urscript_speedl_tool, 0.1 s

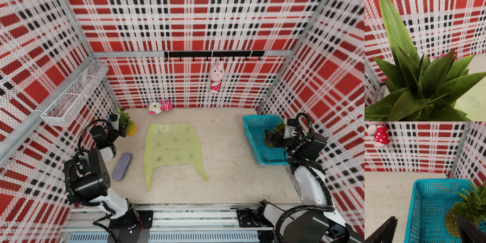R 469 555 402, -4 32 95, 100 -1 4, 81. L -346 602 513, 29 10 95, 95 10 -30, 28. Camera 795, -1 77 64, 100 1 0

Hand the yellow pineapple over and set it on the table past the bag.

speedl(in_tool([-0.021, 0.142, 0.028, -0.60, -0.04, 0.34]), a=5) # right
rq_move(35) # right
speedl(in_tool([-0.134, 0.011, 0.001, 0.03, -0.01, 0.03]), a=5) # left
rq_move(254) # left
